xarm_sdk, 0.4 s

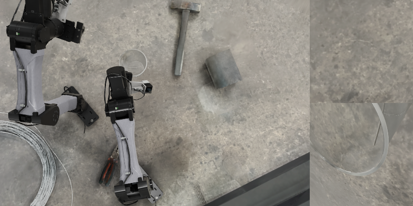R 239 175 210, 27 50 -82, -70 -48 -53, 12. L 218 406 312, 39 23 -89, 50 -86 0, 92. Camera 241 -27 1134, 3 4 -100, 76 -65 0
right.set_servo_cartesian([239.1, 175.1, 209.6, -147.2, 12.9, -47.5])
right.set_gripper_position(111)
left.set_servo_cartesian([218.1, 405.6, 312.2, -179.8, -27.0, 30.1])
left.set_gripper_position(850)

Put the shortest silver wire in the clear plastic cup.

right.set_servo_cartesian([222.6, 157.6, 231.5, -144.3, 12.7, -48.7])
right.set_gripper_position(108)
left.set_servo_cartesian([217.9, 405.4, 312.0, -179.8, -27.0, 30.0])
